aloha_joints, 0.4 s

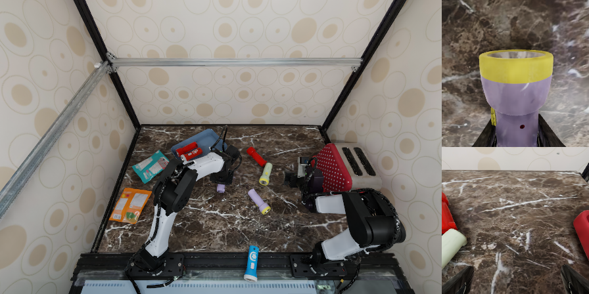R joints 2 90 22 39 3 0, 381 -296 69, 88 -1 -48, 0 -100 2, 93. L joints -37 123 88 -48 -4 -26, 352 57 21, 15 -2 -99, -18 -98 -1, 36. Camera -124 68 879, 63 -1 -78, 0 -100 1
[-0.639, 2.139, 1.536, -0.836, -0.078, -0.456, 0.39, 0.037, 1.563, 0.389, 0.680, 0.060, -0.005, 1.00]

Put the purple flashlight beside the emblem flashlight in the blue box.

[-0.640, 2.138, 1.550, -0.849, -0.077, -0.452, 0.00, 0.037, 1.563, 0.389, 0.680, 0.060, -0.005, 1.00]
